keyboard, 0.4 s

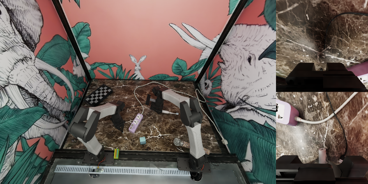R 192 835 506, -17 99 3, 21 0 98, 51. L -116 839 333, 6 100 -7, 85 -1 53, 6. Camera 852, 1 76 65, 100 -1 0

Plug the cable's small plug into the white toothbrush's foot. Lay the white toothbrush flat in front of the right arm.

R> r1 w1 x42 L> x6
